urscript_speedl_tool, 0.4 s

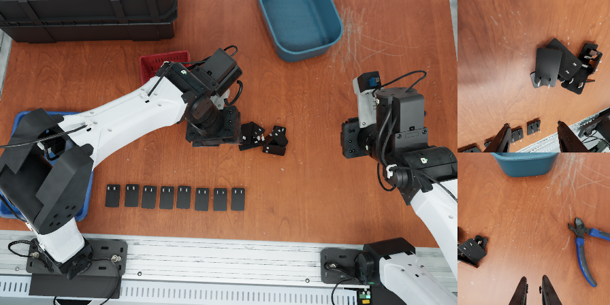R 257 724 255, -9 82 56, 98 -1 17, 16. L 11 787 239, 36 92 -13, 93 -37 -2, 46. Camera 855, 2 96 26, 100 -2 0

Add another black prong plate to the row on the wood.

speedl(in_tool([0.000, 0.000, 0.000, 0.00, 0.00, 0.00]), a=5) # right
rq_move(212) # right
speedl(in_tool([0.027, -0.008, 0.000, -0.13, 0.02, 0.03]), a=5) # left
rq_move(127) # left
